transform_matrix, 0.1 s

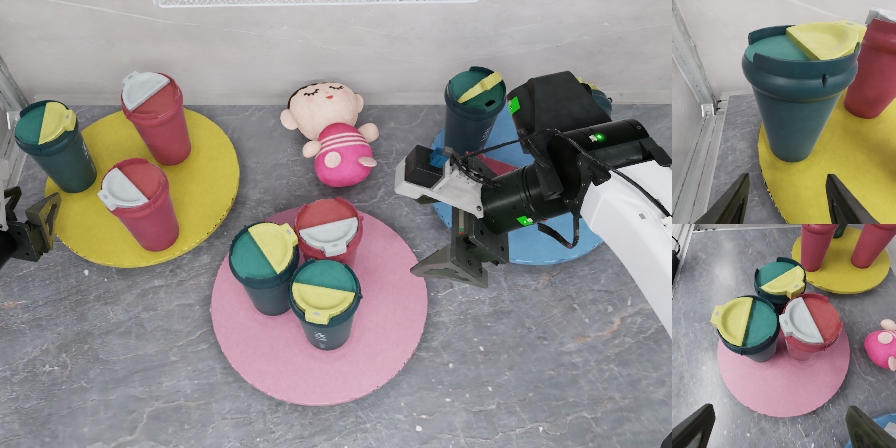R 359 -83 233, 6 74 -67, 100 -9 -1, 93. L 491 448 101, 93 -19 -31, -20 -98 1, 60. Camera -4 -6 866, 51 3 -86, 1 -100 -2
right matrix: 0.065 0.996 0.057 0.359 0.668 -0.086 0.739 -0.083 0.741 -0.010 -0.672 0.233; gripper: 0.093
left matrix: 0.306 -0.199 0.931 0.491 -0.050 -0.980 -0.193 0.448 0.951 0.012 -0.310 0.101; gripper: 0.060

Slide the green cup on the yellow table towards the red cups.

right matrix: 0.066 0.996 0.055 0.358 0.669 -0.086 0.739 -0.083 0.741 -0.012 -0.672 0.233
left matrix: 0.294 -0.216 0.931 0.493 -0.060 -0.976 -0.208 0.444 0.954 0.005 -0.300 0.102
